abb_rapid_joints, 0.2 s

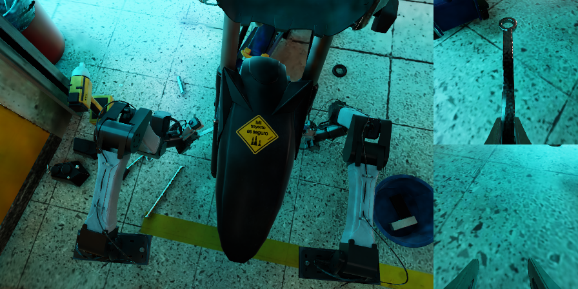R joints -7 179 121 -51 -51 -114, 417 -231 50, -11 80 -59, 99 13 -1, 54. L joints -11 157 63 40 34 36, 405 134 74, 37 -64 -67, -86 -51 2, 15. Camera 57 -8 1165, 28 5 -96, 7 -100 -3
T_ROB_R: MoveAbsJ [-6.9,179.4,121.1,-51.4,-50.9,-113.8], vmax, fine, tool0;
T_ROB_R: g_MoveTo 54.1;
T_ROB_L: MoveAbsJ [-11.2,157.4,63.4,40.1,34.0,36.2], vmax, fine, tool0;
T_ROB_L: g_MoveTo 14.7;

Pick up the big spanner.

T_ROB_R: g_MoveTo 53.4;
T_ROB_L: MoveAbsJ [-15.5,159.3,67.8,37.4,35.9,38.0], vmax, fine, tool0;
T_ROB_L: g_MoveTo 0.0;
